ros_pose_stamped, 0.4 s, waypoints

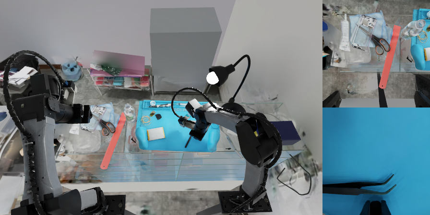R 305 -146 15, -1 0 -100, 81 -58 -1, 15. L 278 353 301, 44 -1 -90, -1 -100 1, 93. Camera -80 43 888, 55 -1 -84, -3 -100 -1
right_pose: {position: {x: 0.3051, y: -0.1455, z: 0.0153}, orientation: {x: -0.889, y: -0.458, z: 0.003, w: 0.002}}
right_gripper: {position: 0.0145}
left_pose: {position: {x: 0.2782, y: 0.3533, z: 0.3013}, orientation: {x: 0.974, y: -0.003, z: 0.225, w: 0.006}}
left_gripper: {position: 0.0932}

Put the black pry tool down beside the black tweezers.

right_pose: {position: {x: 0.3033, y: -0.1487, z: 0.0163}, orientation: {x: -0.887, y: -0.461, z: 0.003, w: 0.001}}
right_gripper: {position: 0.0273}
left_pose: {position: {x: 0.2782, y: 0.3533, z: 0.3014}, orientation: {x: 0.974, y: -0.003, z: 0.225, w: 0.006}}
